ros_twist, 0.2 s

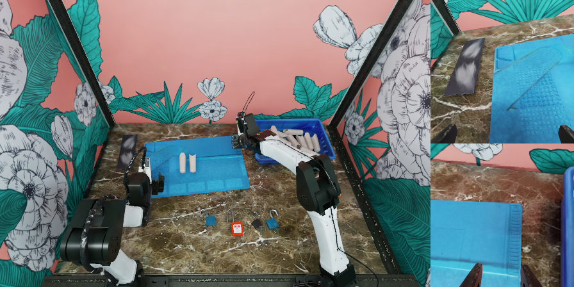R 551 -49 103, 66 17 -73, 16 -98 -9, 36. L 384 329 81, 89 17 -43, 9 -98 -19, 96. Camera -119 64 891, 64 -1 -77, -1 -100 1

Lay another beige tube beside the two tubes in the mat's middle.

right_twist: {linear: {x: 0.037, y: -0.149, z: 0.003}, angular: {x: -0.13, y: 0.00, z: 0.08}}
right_gripper: {position: 0.035}
left_twist: {linear: {x: 0.000, y: 0.000, z: 0.000}, angular: {x: 0.00, y: 0.00, z: 0.00}}
left_gripper: {position: 0.096}
